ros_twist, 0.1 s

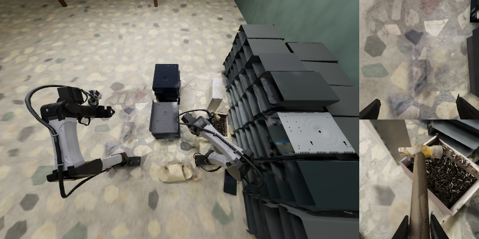R 235 -274 195, 48 -53 -70, -77 -63 -5, 24. L 273 358 309, 46 1 -89, 0 -100 -1, 92. Camera -25 -86 853, 41 -1 -91, -2 -100 1

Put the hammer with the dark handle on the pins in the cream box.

right_twist: {linear: {x: 0.010, y: -0.015, z: -0.091}, angular: {x: 0.14, y: 0.12, z: -0.65}}
right_gripper: {position: 0.000}
left_twist: {linear: {x: 0.000, y: 0.000, z: 0.000}, angular: {x: 0.00, y: 0.00, z: 0.00}}
left_gripper: {position: 0.092}
